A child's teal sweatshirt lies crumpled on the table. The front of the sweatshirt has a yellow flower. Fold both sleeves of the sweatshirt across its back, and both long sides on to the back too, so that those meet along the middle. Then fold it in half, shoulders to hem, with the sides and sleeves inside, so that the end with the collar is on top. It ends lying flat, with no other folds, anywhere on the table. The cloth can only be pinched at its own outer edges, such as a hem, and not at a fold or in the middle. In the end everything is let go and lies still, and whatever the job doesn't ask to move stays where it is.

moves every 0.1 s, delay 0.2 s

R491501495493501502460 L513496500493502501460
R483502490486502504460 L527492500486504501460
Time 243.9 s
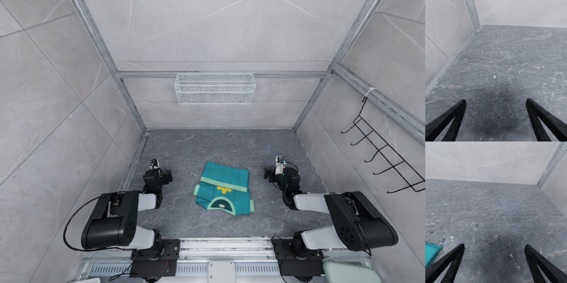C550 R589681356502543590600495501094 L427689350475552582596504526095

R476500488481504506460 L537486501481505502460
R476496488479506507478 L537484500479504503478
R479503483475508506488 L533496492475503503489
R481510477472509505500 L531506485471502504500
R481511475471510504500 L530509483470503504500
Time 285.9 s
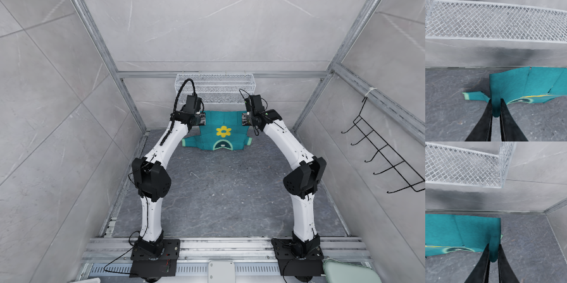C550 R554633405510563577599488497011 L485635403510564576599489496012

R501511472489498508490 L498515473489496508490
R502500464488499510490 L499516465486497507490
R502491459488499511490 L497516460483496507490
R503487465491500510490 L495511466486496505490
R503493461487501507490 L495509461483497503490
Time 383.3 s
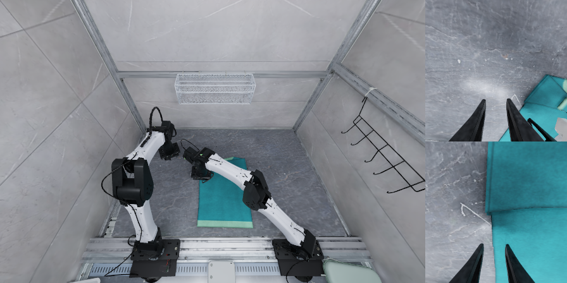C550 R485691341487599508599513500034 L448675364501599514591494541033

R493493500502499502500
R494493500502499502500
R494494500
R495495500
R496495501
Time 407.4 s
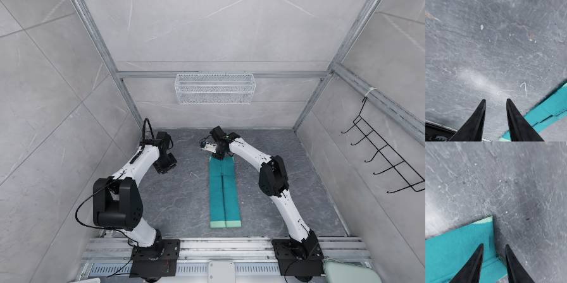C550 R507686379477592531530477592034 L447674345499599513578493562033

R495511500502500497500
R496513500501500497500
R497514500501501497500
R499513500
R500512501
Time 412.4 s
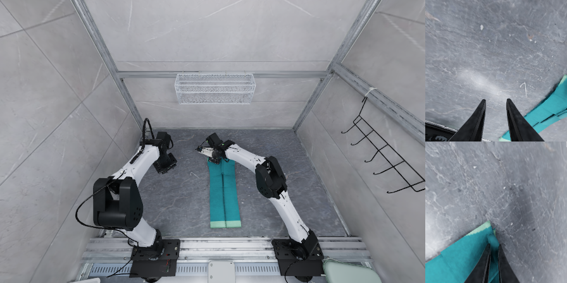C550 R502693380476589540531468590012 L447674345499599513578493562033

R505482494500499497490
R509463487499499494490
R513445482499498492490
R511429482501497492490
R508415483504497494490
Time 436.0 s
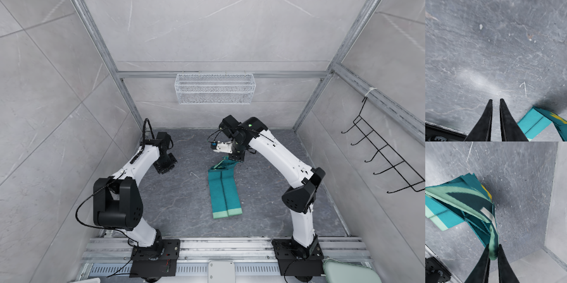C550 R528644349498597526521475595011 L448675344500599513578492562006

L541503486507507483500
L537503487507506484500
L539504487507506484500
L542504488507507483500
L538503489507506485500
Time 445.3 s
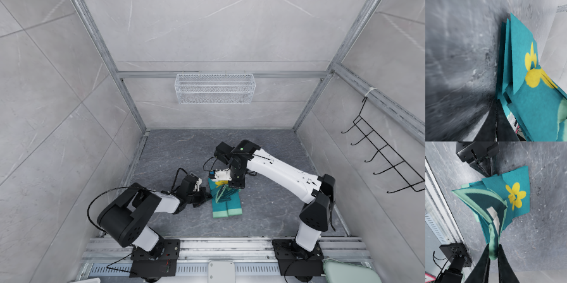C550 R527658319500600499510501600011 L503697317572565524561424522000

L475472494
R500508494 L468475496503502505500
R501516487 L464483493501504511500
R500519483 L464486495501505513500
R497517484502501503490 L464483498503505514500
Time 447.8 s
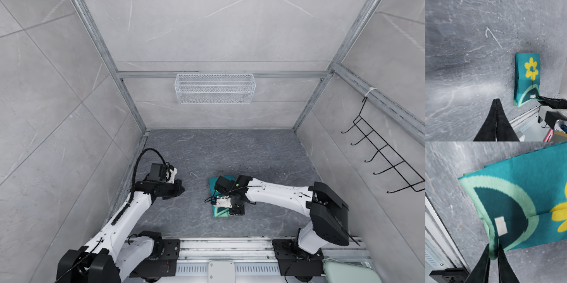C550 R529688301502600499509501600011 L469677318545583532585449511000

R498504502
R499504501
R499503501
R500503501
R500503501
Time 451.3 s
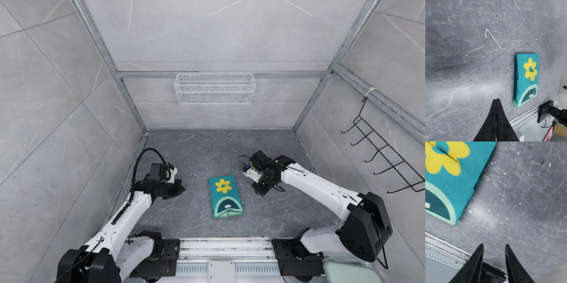C550 R561674321497600506579498561034 L469677318546583532585449511000

R520491517507518504500
R511491512506511503500
R509492511505510503500
R509491511505509503500
R511491511505509503500
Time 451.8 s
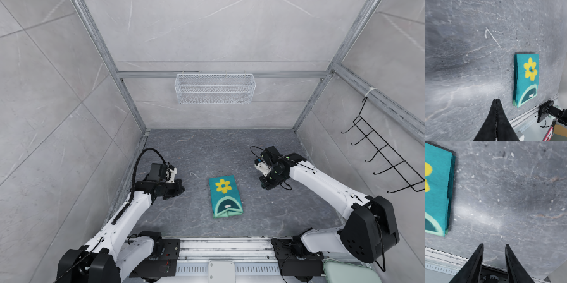C550 R569674325497600509590498544034 L469677318546583532585449511000

R509491511505508503500
R507491510505507503500
R507491510505507503500
R507491510506507503500
R505491509506506503500
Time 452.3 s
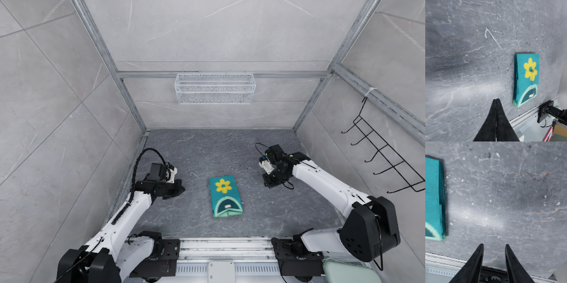C550 R573674327497599510594499534034 L469677318546583532585449511000

R502491508505504503500
R501491506505502502500
R501491505505502502500
R500491505505501502500
R501491505505501502500
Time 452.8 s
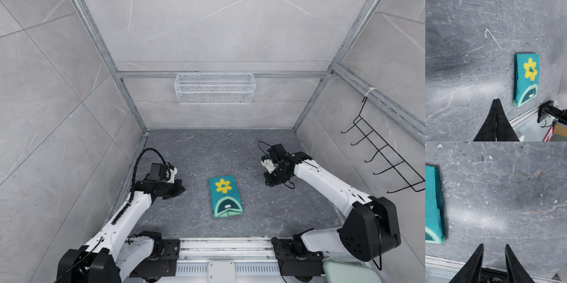C550 R575674328497599511595500530034 L469677318546583532585449511000

R500492504504501502500
R500495503
R500498502
hold
hold
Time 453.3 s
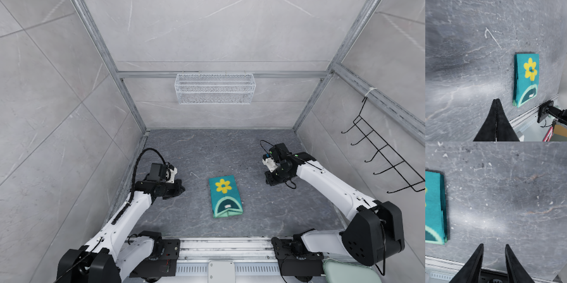C550 R575672329495599515596500529034 L469677318546583532585449511000

hold
hold
L500500499500500500534
L500500499500500500534
L500500499500500500521
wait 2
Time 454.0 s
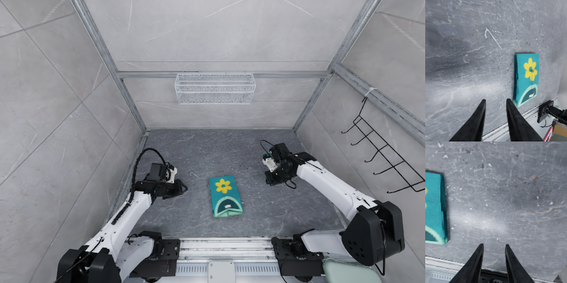C550 R575672329495599515596501529034 L469677318546583532585449511033

hold
hold
hold
hold
hold
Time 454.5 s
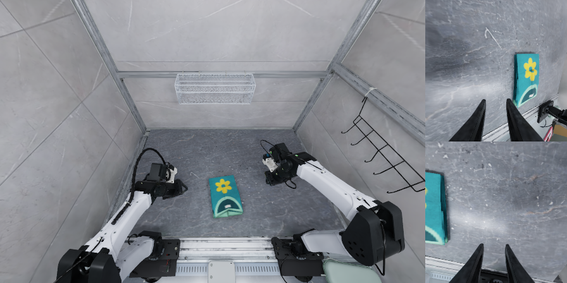C550 R575672329495599515596501529034 L469677318546583532585449511033

hold
hold
hold
hold
hold
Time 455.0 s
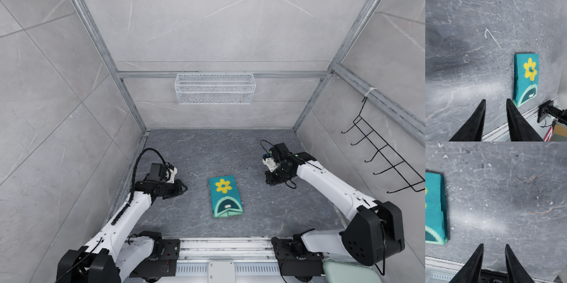C550 R575672329495599515596501529034 L469676318546583532585449511033

hold
hold
hold
hold
hold
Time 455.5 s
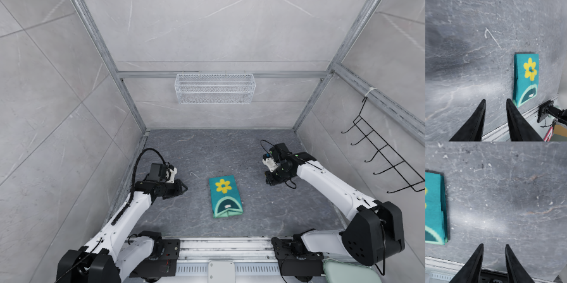C550 R575672329495599515596501529034 L469676318546583532585449511033

done
